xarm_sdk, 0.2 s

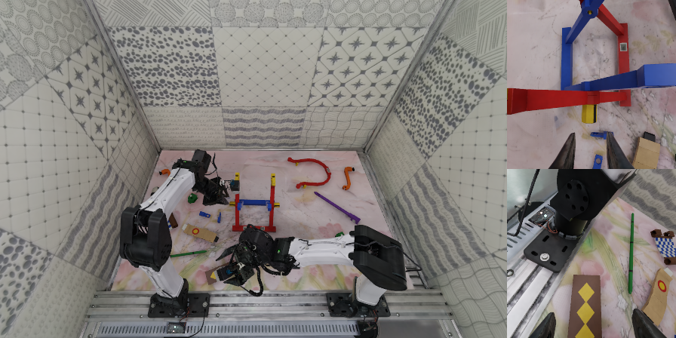R 86 153 101, -14 81 -57, 85 39 34, 71. L 334 162 147, 7 -52 -85, -99 4 -11, 30. Camera -118 57 881, 64 -1 -77, 0 -100 0
right.set_servo_cartesian([86.3, 152.6, 101.5, 149.0, -48.2, 138.8])
right.set_gripper_position(653)
left.set_servo_cartesian([334.4, 161.9, 147.4, -172.8, -30.8, -96.0])
left.set_gripper_position(275)

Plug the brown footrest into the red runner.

right.set_servo_cartesian([100.5, 132.0, 59.4, 156.6, -42.6, 128.5])
right.set_gripper_position(659)
left.set_servo_cartesian([334.5, 162.1, 147.2, -172.8, -30.8, -96.0])
left.set_gripper_position(276)
